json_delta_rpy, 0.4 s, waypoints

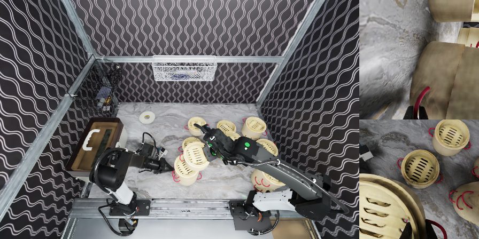R 217 -76 251, 52 26 -82, 47 -88 2, 15. L 194 104 27, -6 -88 -47, -1 -47 88, 7. Camera -115 57 895, 62 0 -79, 0 -100 0

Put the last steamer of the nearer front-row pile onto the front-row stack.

{"right": {"position": {"x": 3.4, "y": 45.8, "z": -1.9}, "rotation": {"roll": 3.1, "pitch": -1.9, "yaw": 11.3}, "grip": 0.00}, "left": {"position": {"x": 0.5, "y": 0.1, "z": 0.8}, "rotation": {"roll": -0.1, "pitch": 0.0, "yaw": 0.1}, "grip": 0.05}}
